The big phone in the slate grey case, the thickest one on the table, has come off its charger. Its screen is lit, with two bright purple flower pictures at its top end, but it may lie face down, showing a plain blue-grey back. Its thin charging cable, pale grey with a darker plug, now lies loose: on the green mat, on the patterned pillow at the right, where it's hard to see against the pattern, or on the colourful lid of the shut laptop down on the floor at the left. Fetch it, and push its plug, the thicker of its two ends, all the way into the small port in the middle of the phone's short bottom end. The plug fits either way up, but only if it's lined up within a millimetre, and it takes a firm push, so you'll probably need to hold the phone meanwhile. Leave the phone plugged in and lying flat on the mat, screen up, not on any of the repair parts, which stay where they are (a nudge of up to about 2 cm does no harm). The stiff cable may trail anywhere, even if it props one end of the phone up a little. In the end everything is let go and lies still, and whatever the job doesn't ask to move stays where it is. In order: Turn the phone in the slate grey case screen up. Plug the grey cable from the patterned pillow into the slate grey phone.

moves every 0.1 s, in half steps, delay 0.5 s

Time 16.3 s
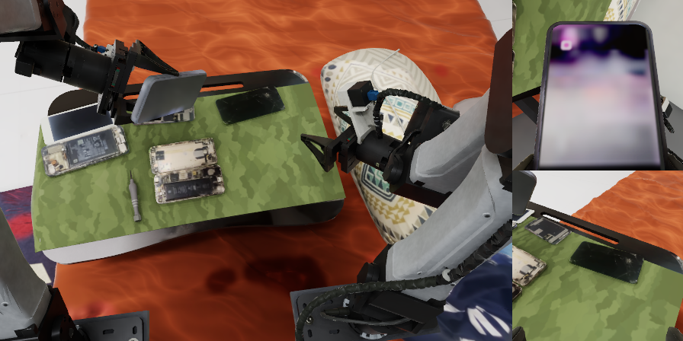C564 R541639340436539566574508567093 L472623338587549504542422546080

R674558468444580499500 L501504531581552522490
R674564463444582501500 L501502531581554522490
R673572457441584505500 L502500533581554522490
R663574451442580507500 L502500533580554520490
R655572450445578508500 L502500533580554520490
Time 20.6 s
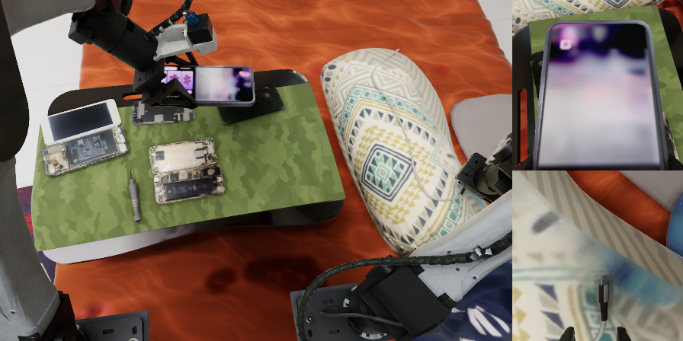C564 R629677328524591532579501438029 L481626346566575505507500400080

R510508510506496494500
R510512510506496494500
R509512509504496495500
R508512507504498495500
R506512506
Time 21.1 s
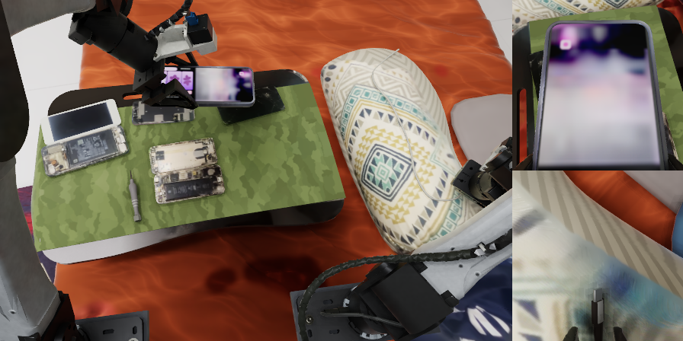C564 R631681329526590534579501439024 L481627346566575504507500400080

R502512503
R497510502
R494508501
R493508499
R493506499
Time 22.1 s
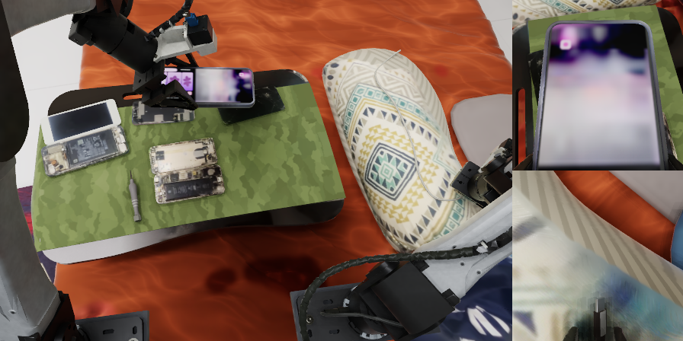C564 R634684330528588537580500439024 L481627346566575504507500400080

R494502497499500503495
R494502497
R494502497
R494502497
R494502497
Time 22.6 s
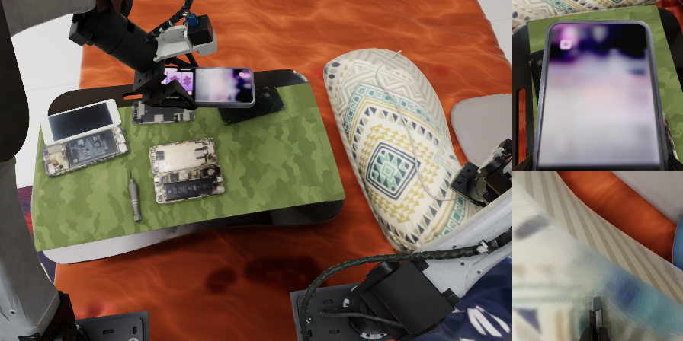C564 R634685331528588538580500440006 L481627346566575504507500400080

R496502497
R496502497
hold
R496500497
R497500499
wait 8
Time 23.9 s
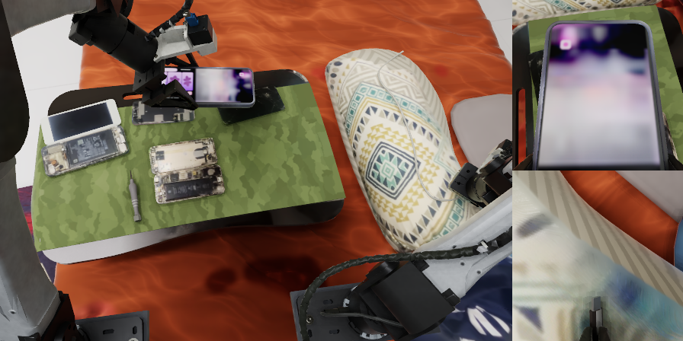C564 R633685330527589537580500440006 L481627346566575504507500400080

R504498503501500497515
R504498503501500497515
R503498501501500497512
hold
hold
hold
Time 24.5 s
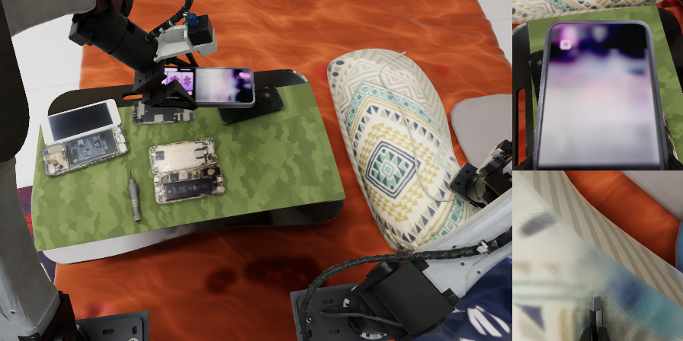C564 R633685330527589537580501440008 L481627346566575504507500400080

hold
hold
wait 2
R500500504503498510500
R500502504507496521500
R499502507511496533500
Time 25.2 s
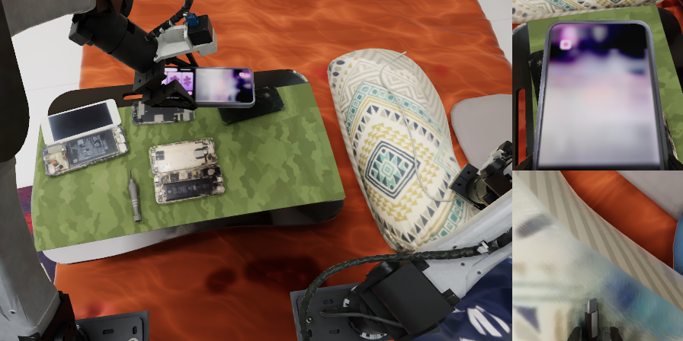C564 R633685330527589537580501440020 L481627346566575504507500400080

R497504506514494538500
R500510500510498531500
R498512497507498521500
R495510498503498514500
R501506502504498507500
R504506500
R504506500
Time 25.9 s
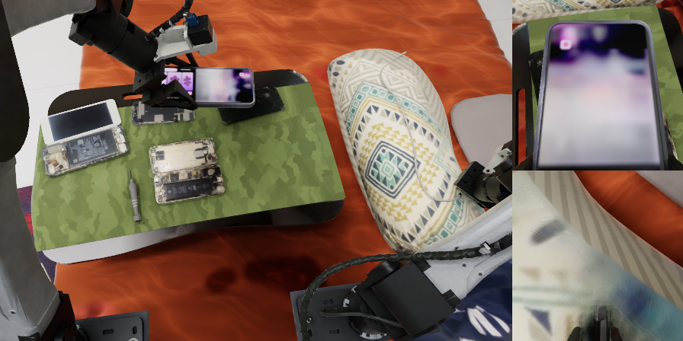C564 R633685331515590542580514441020 L481627346566575504507500400080

R506506499
R506506499
R503504498
R503504496
R502504495
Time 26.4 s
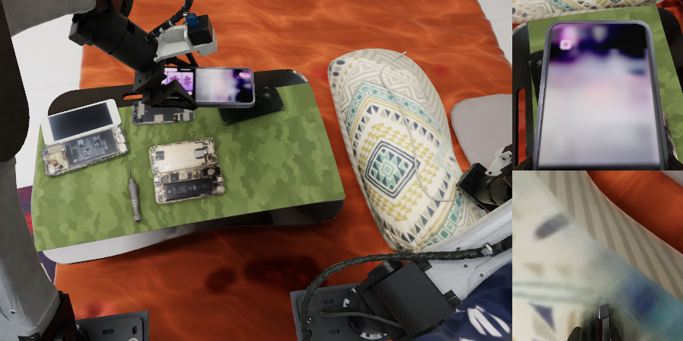C564 R632685331509590544579520442020 L481627346566575504507500400080

R503502496
R503502496
R503502496
R503502496
R503502496
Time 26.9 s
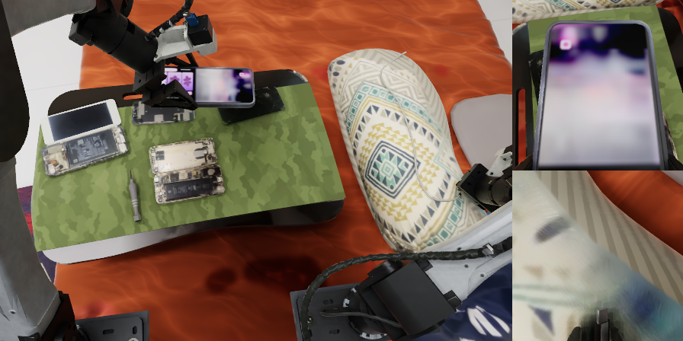C564 R633686332507589545579522443020 L481627346566575504507500400080

R503502496
R503502496
hold
R503502494
R501504490
R502504492
R501504493
R497504495
R496504497
R496504497
R496504497
R496502497
R496502497
R496502497
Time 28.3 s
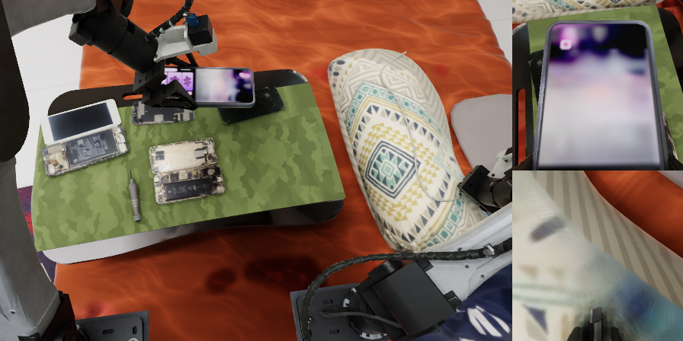C564 R633686331508589545579522443020 L481627346566575504507500400080

R496502497
R496502497
R496502497
R496502497
R495504496
R494506494
R494506494
R494504494
R494504494
R494504494
R495504496497500502481
R495504496498500501481
R494504494497500502493
R494504494497500502493
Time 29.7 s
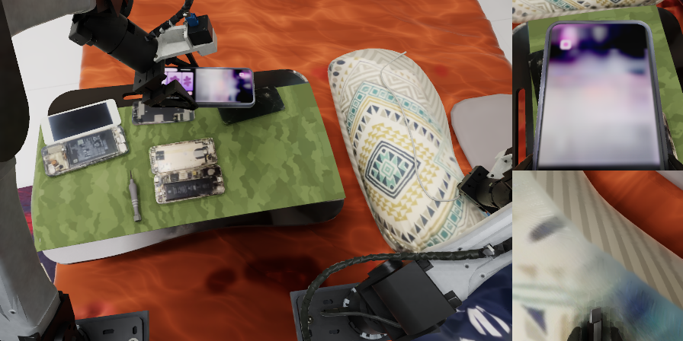C564 R633686331508589546579522443020 L481627346566575504507500400080

R496504493497500502493
R497504495
R495504496
R497504495
R497504495
R498502497
R498502497
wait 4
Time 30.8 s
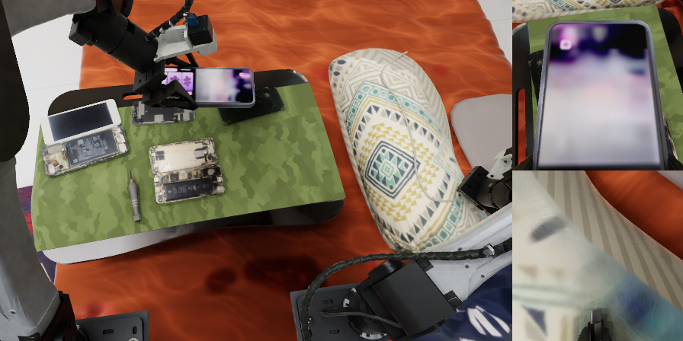C564 R633686331508589545580522443008 L481627346566575504507500400080

R497478499
R497454499
R495414498
R492378502
R492352518509486495493
R502334545520476487493
R513366552523476483493
R491378550524468486493
R471382550522458490493
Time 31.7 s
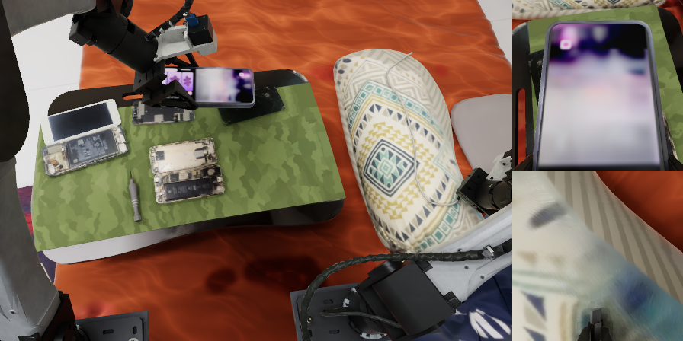C564 R629684326504592539578521441008 L481627346566575504507500400080

R457366554525446491493
R453350563528440489493
R452348566531438490493
R450352562529438491493
R472380561531454490493
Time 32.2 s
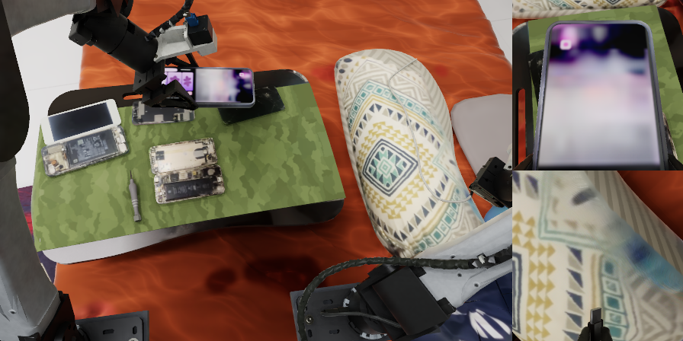C564 R625668323499594534582520447008 L481627346566575504507500400080

R489406559531470490493
R505430554531482490493
R513438557530490488493
R521438562532492487493
R524438564532494484493
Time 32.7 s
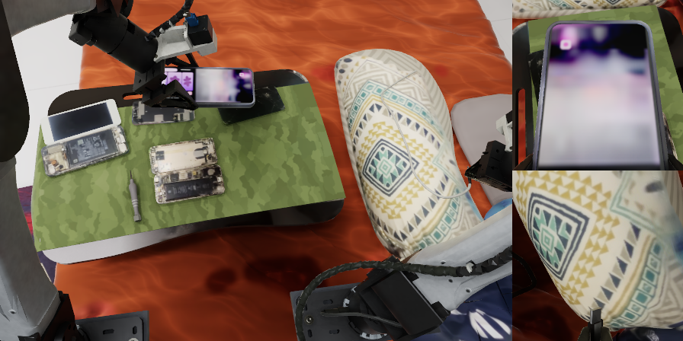C564 R613651324485594531594523475008 L481627346566575504507500400080

R524442560531494485493
R518456545525496488493
R511476528515498494493
R504496511506500499493
R502502503
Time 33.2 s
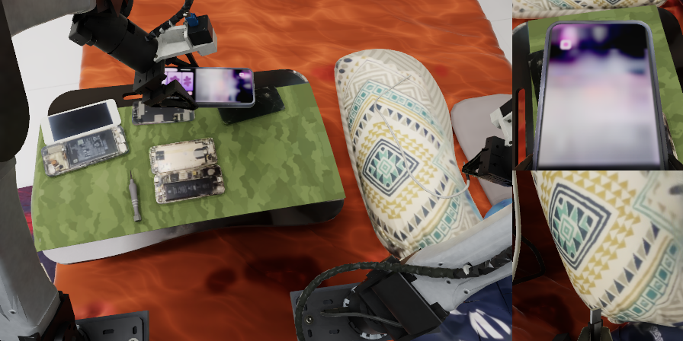C564 R610647325481593532596525484008 L481627346566575504507500400080

hold
R500504500
R499506498
R499504498
R501504497
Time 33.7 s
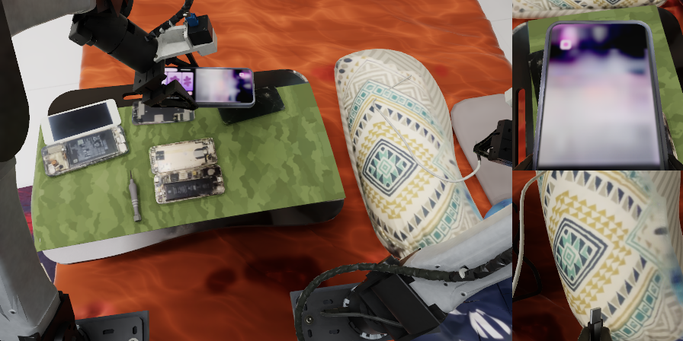C564 R613641331485590542597521489008 L481627346566575504507500400080

R501504497
R501504497
R498506497
R498506497
R498506497
R483494494499478498493
R467480491500454496493
R456468490501434493493
R446460489502422492493
R437460485502416492493
R430460481503414494493
R426464482505414493493
R424464483509414491493
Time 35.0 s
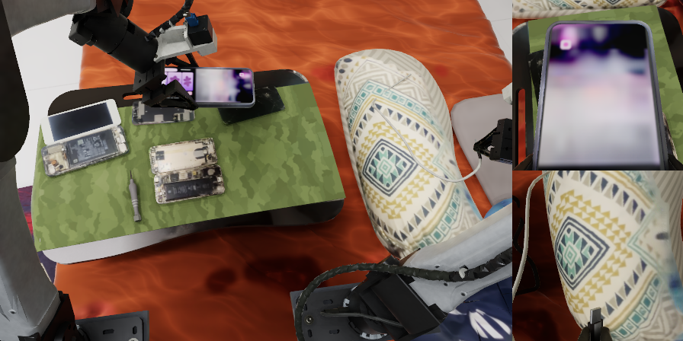C564 R611639331483590541598519499008 L481627346566575504507500400080

R421470485510416490493 L519522497497504499490
R419476486514416488493 L541544491493508499490
R413492487516418487493 L558564489490512499490
R404508484516420487493 L565572485487512498490
R400524485517426486493 L561570487489512497490
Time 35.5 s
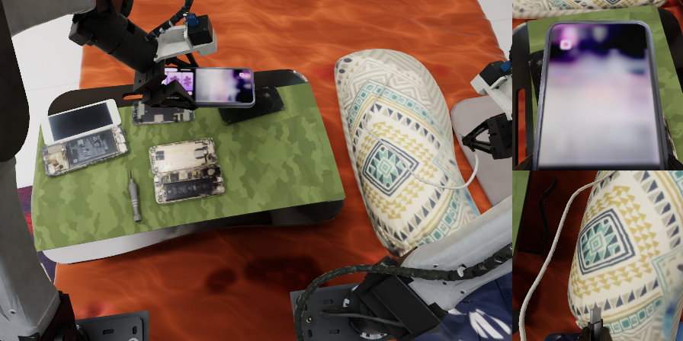C564 R602634331471591531588513546008 L481627346566575504507500400080

R407532492524432485493 L560564492490510499490
R410542499531442483493 L559560495492510498490
R415548508538452481493 L562556500494510497490
R415558515543462483493 L562548505496510497490
R417562523548470483493 L562544505496508497490
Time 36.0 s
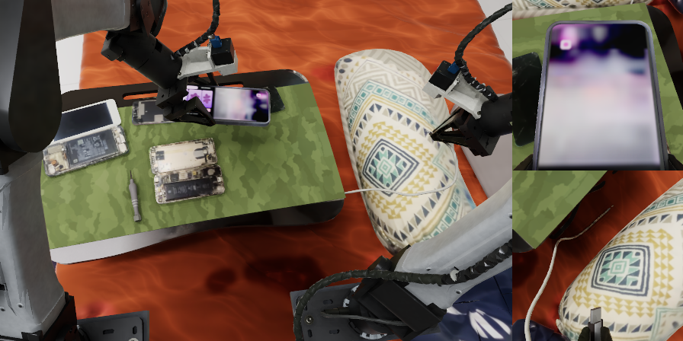C564 R585633332464590522555502583008 L490637343566575495499493400080

R420564533551478485493 L557538505498506497490
R423560538554482486493 L557532503
R437548544547490490493 L553524505
R448538547539496492493 L551518510
R466522542528502496493 L537508514
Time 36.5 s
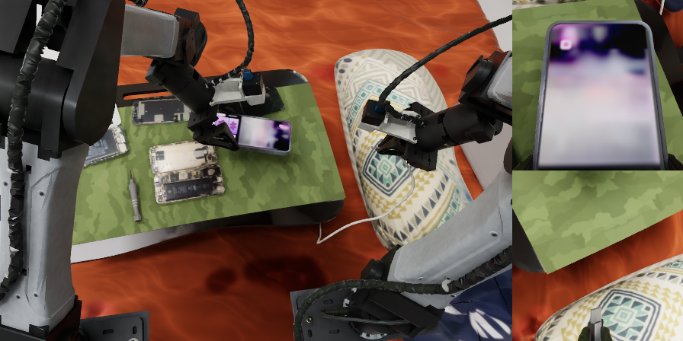C564 R565645329464590522523485596008 L502652339565574482491485402080

R475510530519506497493 L520500516
R492500518511508499493 L508494518
R499502507506506499493 L503492519
R503504498 L503492517
R502506492 L503492517
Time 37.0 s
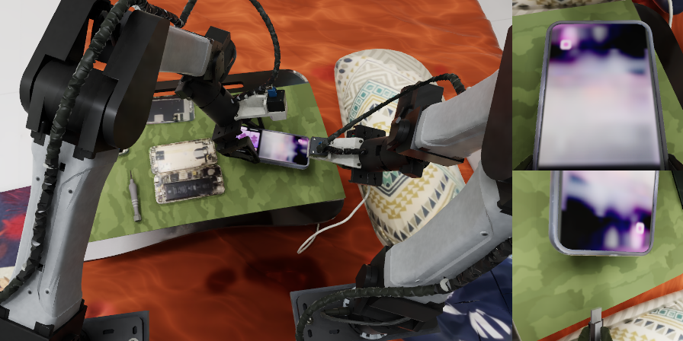C564 R549657331465586536508464593008 L512659337564573479487483402080

R502508487 L502494512
R502508487 L501498506
R500508488
R502504495
hold
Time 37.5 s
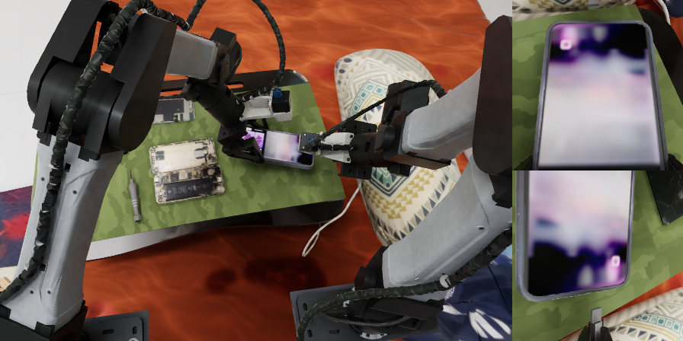C564 R546657336466583543509457590008 L514659338565573480488483402080

hold
hold
hold
R500502500503500501493
R501504502508500502493
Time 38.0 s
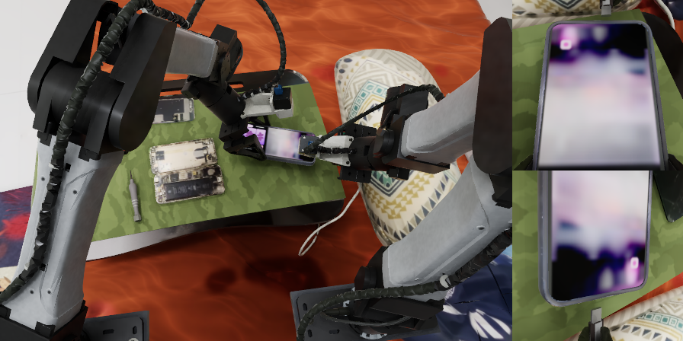C564 R546658335466584543509457590008 L515659339566573481488484402080

R502504503513500502493
R499502507515498503493
R499496514518498504493
R499494519520496503493
R495492516518496504493
R493492516514496504493
R492490514511496503493
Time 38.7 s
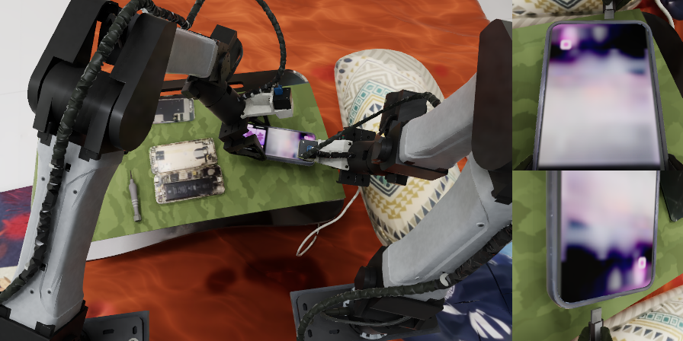C564 R546659333467583545510455589008 L515659339566573481488484402080

R493490513508498502493
R493492508506498503493
R496494505
R496496505
R496496505
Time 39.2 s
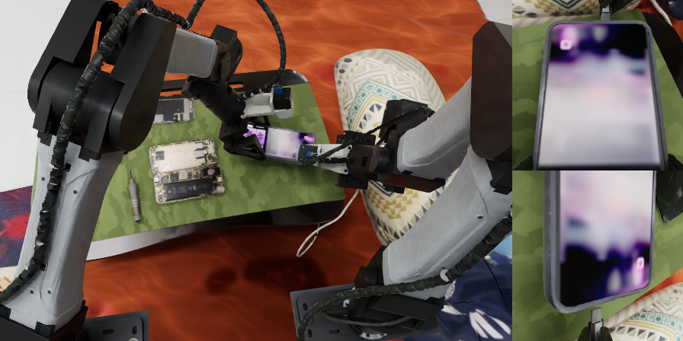C564 R546660335467579551510449585008 L515659339566573481488484402080

R495496503
R497496502
hold
hold
hold
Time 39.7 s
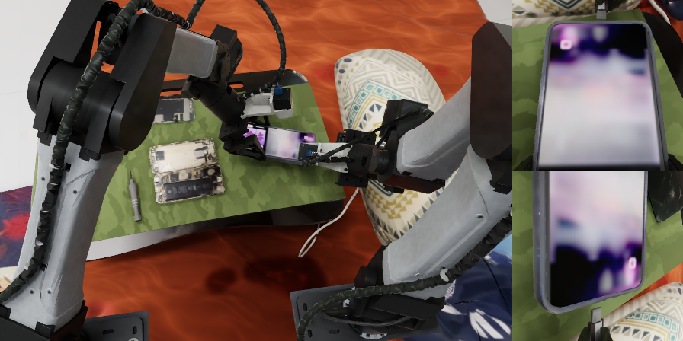C564 R546659335466578552510448585008 L515659339566573481488484402080

hold
hold
R499500503
R499500503502500499493
R497500502
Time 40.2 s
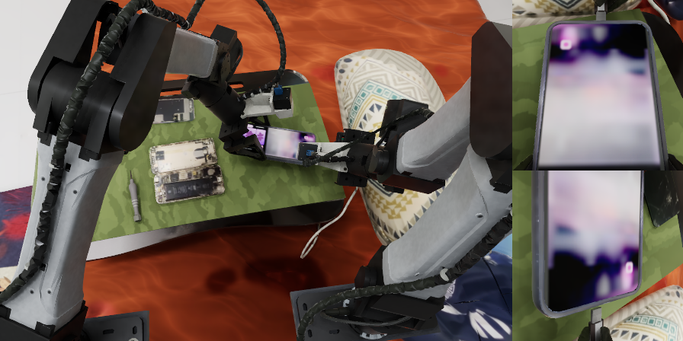C564 R546659336465577553510447584008 L515659339566573481488484402080

R495500503
R494502501
R495502498
R495502498
R495502498
R495502498
R495504498
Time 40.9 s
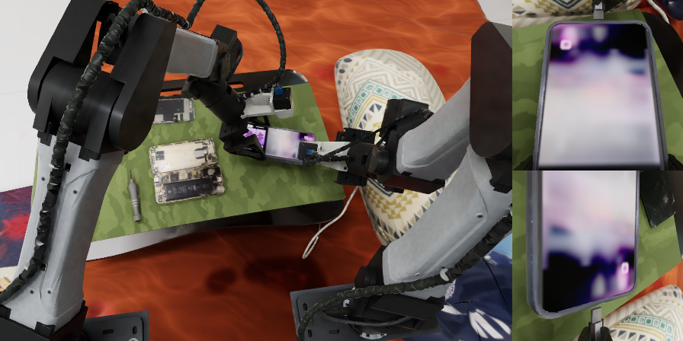C564 R546658336465577554510446584008 L515659339566573481488484402080

R495502498
R496502497
hold
hold
hold
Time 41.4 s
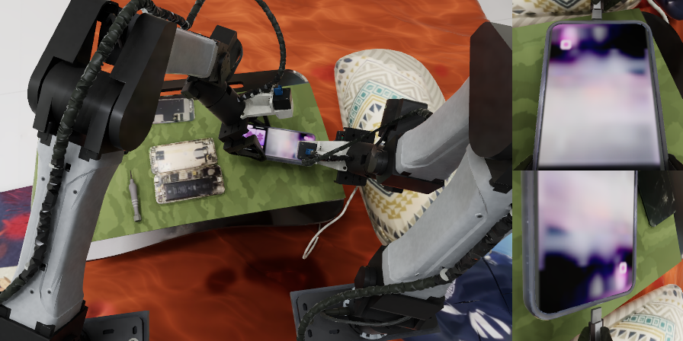C564 R545658336466577554510446584008 L515659339566573480488484402080

hold
hold
R498500501
R494500501
R492500502
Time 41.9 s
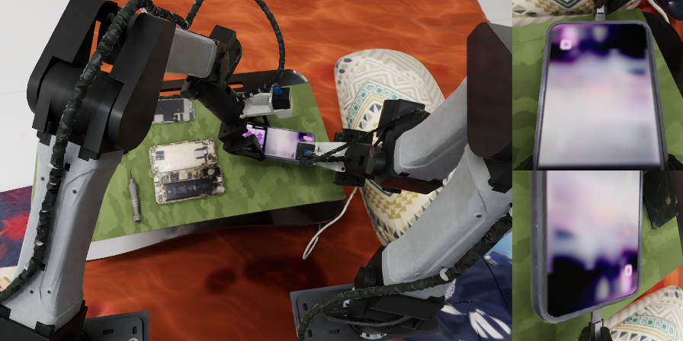C564 R545659336465577553510446584008 L514659339566573481489484402080

R489500501
R489500501503500501493
R489500501504500500493
R488500500506500499493
R487500501506498499493
R487498501
R485498502
R487496501499496503493 L504498500
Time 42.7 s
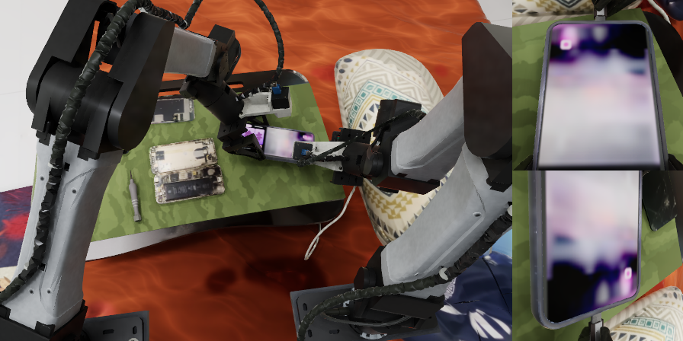C564 R544659336466577555510445583008 L514659339566573481489484402080

R487496501 L504498500
R487496501496496505493 L504498500
R487496501493496504493 L504498500
R487496501493496504493 L504498500
R488494500496496505493 L504496500
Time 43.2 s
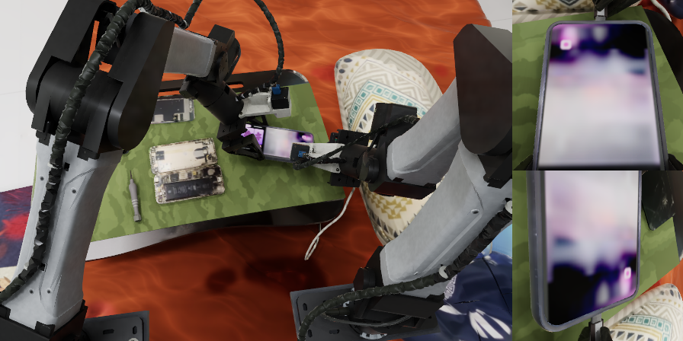C564 R543659337468576556510444582008 L514659339565573481489484402080

R488494500497496504493 L504496500
R489492501 L504496500
R489492501 L504496500
R489492501 L505496502
R489492501 L505496502
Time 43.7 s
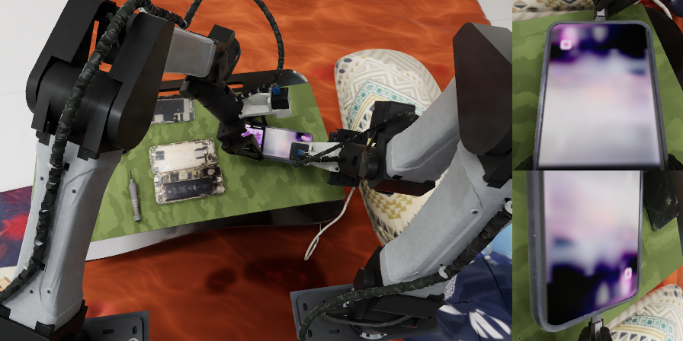C564 R543660336468577555511446583008 L513659339565574481489484402080

R491492505 L505496502
R491492505504496503493 L506496503
R493494504504496503493 L506496503
R494494506505496504493 L506496503
R493494504 L506496503
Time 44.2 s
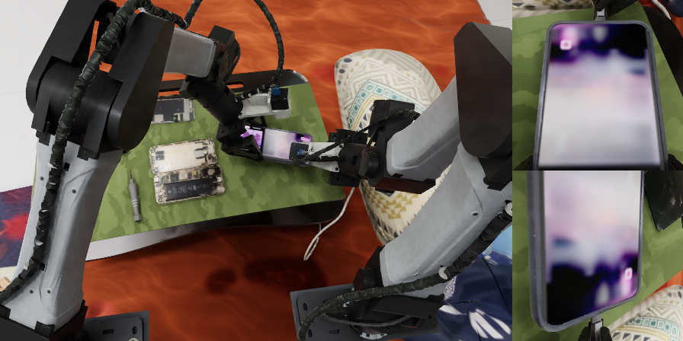C564 R543660336468578553510447584008 L513659339564574480490483402080

R493494504 L506496503
R493494504 L506496503
R493494504 L506496503
R495496503 L505498502
R495496503 L504498503
R494496501 L503498501
R494496501 L504498500
R494496501 L503498501
R494496501
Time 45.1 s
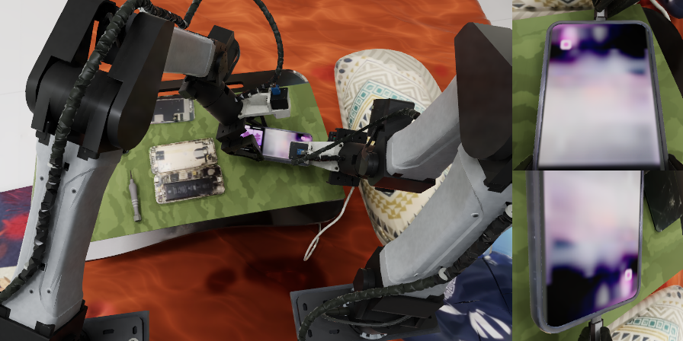C564 R543659336468578553510447584008 L513659339565573480490483402080

R494496501 L503498501
R494496501
R494496501
R494496501
R494496501
R491496500
R488496502500496504493
R485496502501494506493
R482496501501494506493
R480498502501492506493
R482500501500494504493
R482500501500494504493
R482500501500494504493
R484500500500494504493
R484500500500496504493
R484500500500496504493
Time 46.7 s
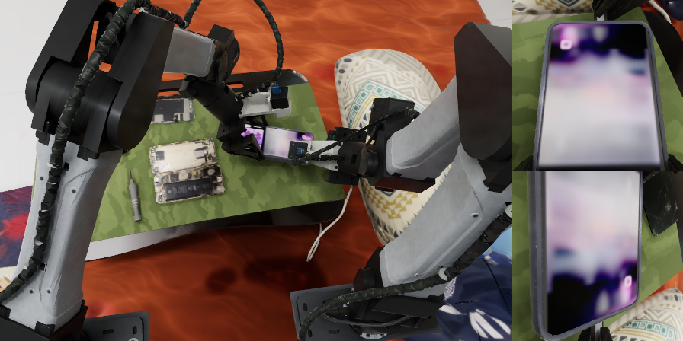C564 R542659337466577553509446584008 L514659339566573481489483402080

R484500500500496504493
R486500499500496504493
R486500499500496504493
R486500499500496504493
R486500499500496504493
R486500499500496504493
R486500499500496504493
R486500499500496504493
R493500499499498503493
R500500500500500500493
R500500500500500500523 L503502496
R498500501500500500523 L503500496
R502500499499500498518
R501508490
R501508490
R501508490
R518492479
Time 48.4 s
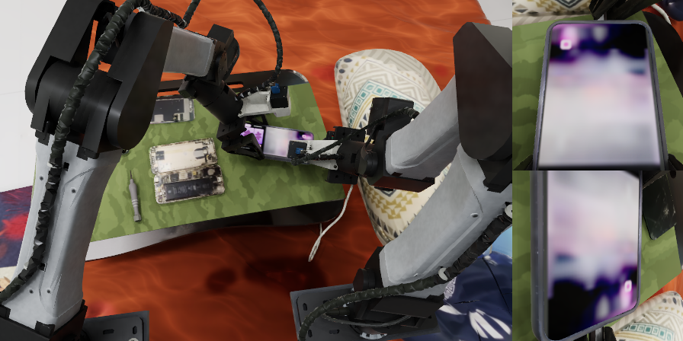C564 R541658338465576554509445583021 L514659339566573481489484402080

R534476467495502498500
R550458458486504499500 L511526499510498501490
R558452452479506500500 L513556499522496506490
R545474457476506497500 L501560497519494510490
R558486452463510491500 L484556504514490513490
R571492442449516487500 L470546524514486513490
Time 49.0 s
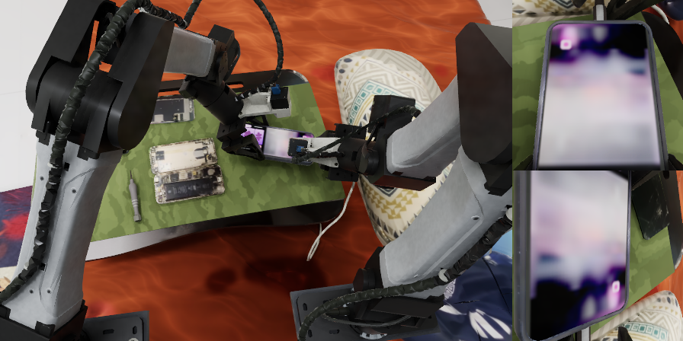C564 R543655338465576555509444582030 L515658339568571480487484402080

R574492448451518486500 L462544530512484514490
R577484446450518484500 L456548520507486517490
R572492435446518484500 L454550516502486520490
R572492432446518484500 L452552513499486519490
R565504439454514482500 L449550510497486520490
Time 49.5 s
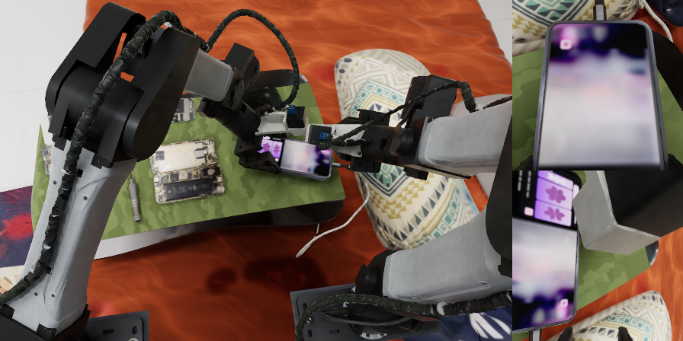C564 R547642336459575551510448585031 L524663335571569484482495402080

R559510438455514481500 L448546508497486520490
R557512438457512480500 L448544508497486520490
R561510445459512479500 L448544508497486520490
R561510450463512479500 L448544508496486521490
R557516450463512479500 L447544507495486519490
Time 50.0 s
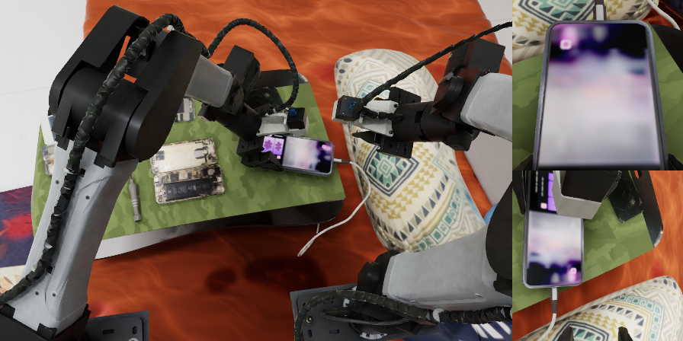C564 R554632335460581543515459590031 L525665337572569488483500401080

R554522449463510479500 L447544507495488519490
R555522451463510479500 L449542508495488519490
R557522455466510480500 L449542508496488518490
R556524453466510480500 L452538508496488518490
R552528453469510481500 L451534511497488520490
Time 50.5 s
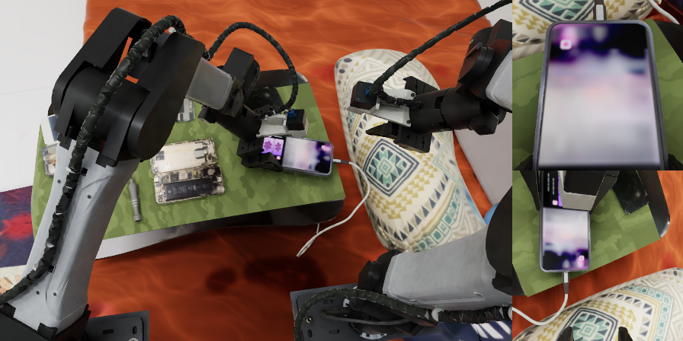C564 R557627333460585536517468593031 L525666338572569488484500401080

R548530455470508480500 L450534509497488520490
R546532459473508481500 L450534509497488520490
R547532460473508481500 L449534512496488518490
R548532462475508480500 L456532506496490518490
R546532463475508480500 L461528503496490514490
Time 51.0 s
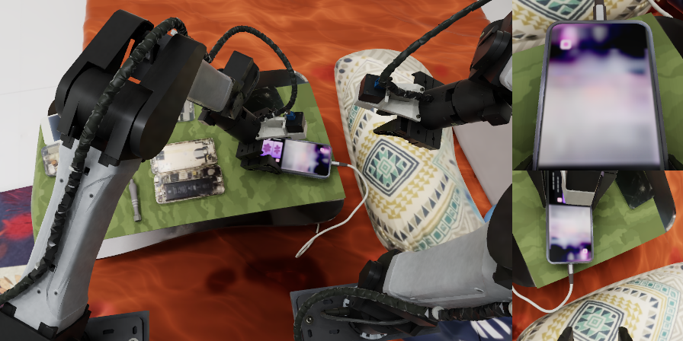C564 R559624332461586532518473595031 L524668337572569488484499401080

R542530468478506480500 L474518498497494511490
R534522474483504482500 L489508497498498505490
R527516483489502483500 L496504497
R521510488492500486500 L497504499
R514506492494500490500 L497504499
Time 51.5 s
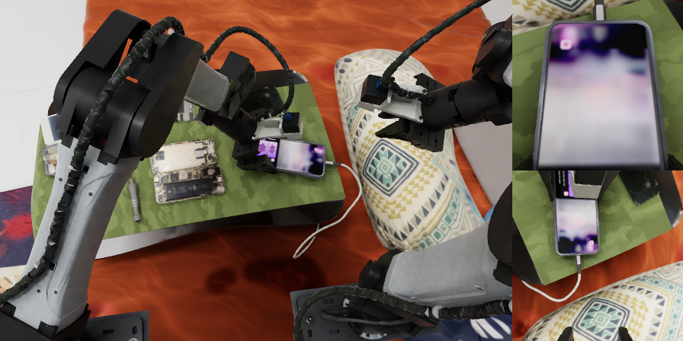C564 R560625330462588529519477595031 L521670338569572490487498401080

R510504497496500493500 L497504499
R504502500 L497504499
L497504499
L497504499
L497504499
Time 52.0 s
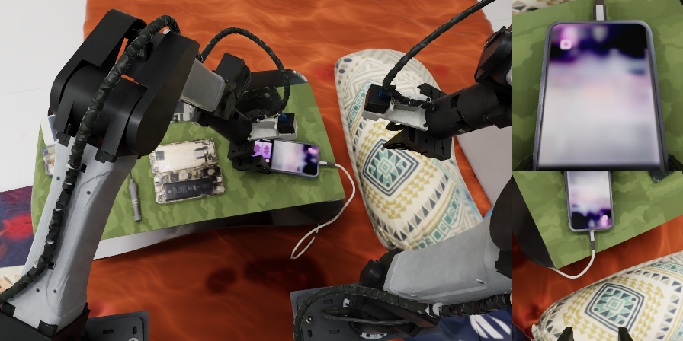C564 R564628327468592523520483597031 L519671338568573490488498401080

L497504499
hold
hold
L497502499499498503514
L497502499499498503514
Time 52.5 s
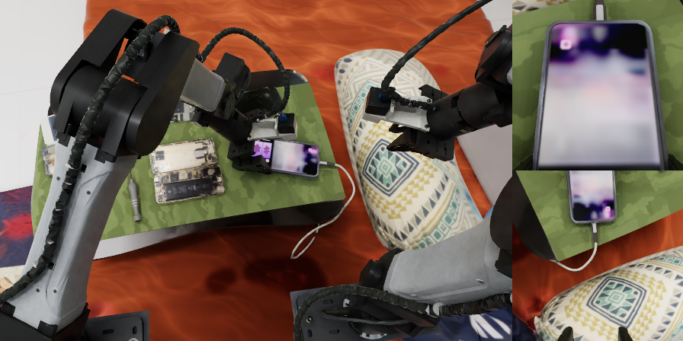C564 R565629326470593522519484597031 L519671338568573490488498401080

L497502499499498503513
hold
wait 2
L496484497
L498466497
L496440497
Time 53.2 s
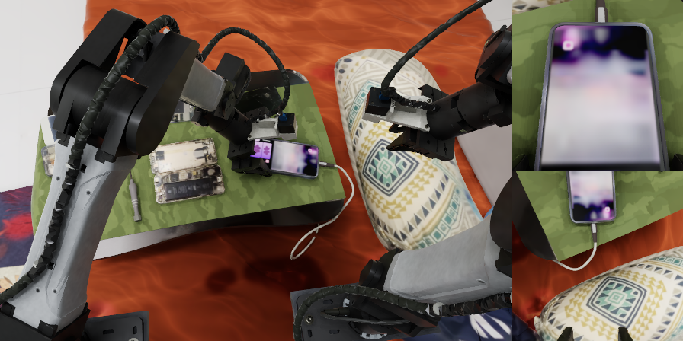C564 R565629326470593522519484597031 L519671339567573491489498401092

L499416498
L500388504501504490500
L503368510506506485500
L505392509505506484500
L508426507505506484500
L512456505503508485500
